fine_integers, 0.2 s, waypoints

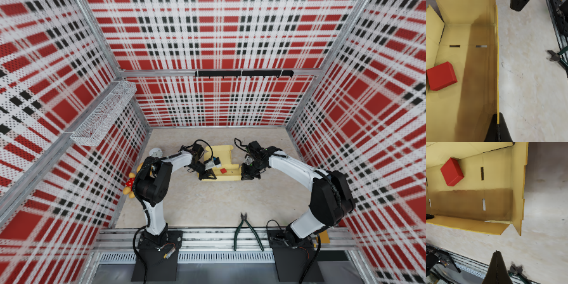R 266 -109 94, -6 39 -92, -14 -91 -38, 0. L 285 50 64, -23 -73 -65, -94 -1 35, 2. Camera -54 54 799, 64 0 -77, 0 -100 -1
26623,-10918,9394,-27322,1702,1259,0,28477,4951,6368,17590,-14966,4099,200

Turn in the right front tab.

27441,-9479,7422,-27311,1449,1638,0,28492,4959,6351,17587,-14983,4106,0
